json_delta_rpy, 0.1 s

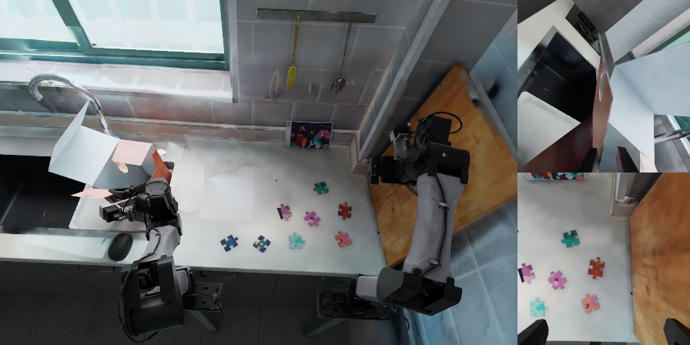R 275 -293 304, 46 1 -89, 0 -100 -2, 92. L 227 466 201, 26 96 -8, 61 -10 79, 16. Camera -171 42 967, 54 1 -84, 5 -100 2

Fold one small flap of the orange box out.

{"left": {"position": {"x": 0.3, "y": -3.3, "z": -0.2}, "rotation": {"roll": 0.0, "pitch": 1.8, "yaw": -2.0}}}
